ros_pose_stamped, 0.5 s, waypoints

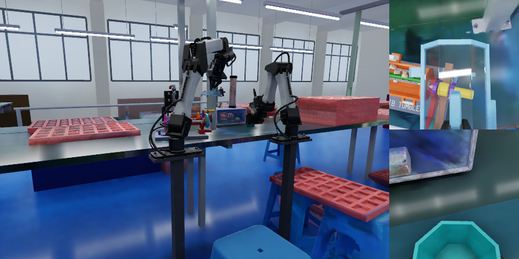R 444 -403 28, 83 -20 -51, -23 -97 1, 56. L 290 -11 267, 52 1 -85, -10 -99 -8, 8. Camera -882 649 288, 89 -42 -18, -43 -90 0
right_pose: {position: {x: 0.4439, y: -0.4031, z: 0.0275}, orientation: {x: 0.865, y: -0.098, z: 0.489, w: 0.061}}
right_gripper: {position: 0.0560}
left_pose: {position: {x: 0.2895, y: -0.0114, z: 0.2666}, orientation: {x: -0.960, y: 0.060, z: -0.271, w: 0.024}}
left_gripper: {position: 0.0078}

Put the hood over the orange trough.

right_pose: {position: {x: 0.4448, y: -0.4060, z: 0.0265}, orientation: {x: 0.861, y: -0.098, z: 0.496, w: 0.062}}
right_gripper: {position: 0.0503}
left_pose: {position: {x: 0.2902, y: -0.0794, z: 0.2417}, orientation: {x: -0.950, y: 0.122, z: -0.287, w: -0.014}}
left_gripper: {position: 0.0000}
